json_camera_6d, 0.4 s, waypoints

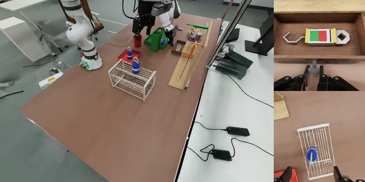R 31 -287 606, -8 62 78, -65 57 -51, 88. L 398 -521 1278, 44 69 58, -44 73 -53, 23. Camera 757, -1 -59 -80
{"right": {"position": [0.031, -0.287, 0.606], "rotation": [0.759, 0.547, -0.354, -0.646, 0.568, -0.510], "gripper": 0.088}, "left": {"position": [0.398, -0.521, 1.278], "rotation": [0.780, 0.022, -0.625, -0.442, 0.727, -0.526], "gripper": 0.023}}

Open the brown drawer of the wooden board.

{"right": {"position": [0.031, -0.287, 0.606], "rotation": [0.759, 0.547, -0.354, -0.646, 0.568, -0.510], "gripper": 0.088}, "left": {"position": [0.400, -0.521, 1.277], "rotation": [0.779, 0.019, -0.626, -0.441, 0.727, -0.527], "gripper": 0.004}}
